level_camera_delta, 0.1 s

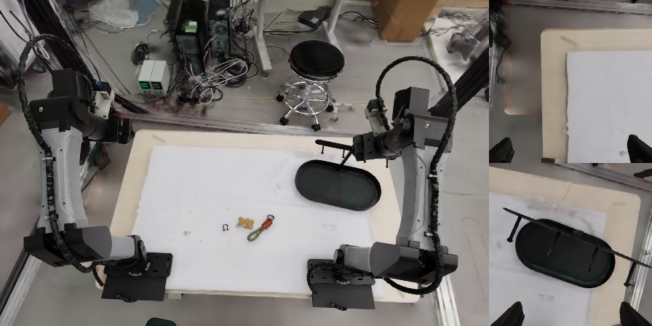R 348 648 417, 0 91 42, 99 -5 12, 80. L -337 636 451, 3 89 46, 100 -1 -5, 93. Camera 933, 2 87 50, 100 -2 0

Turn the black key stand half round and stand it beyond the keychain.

R470540472483466485491
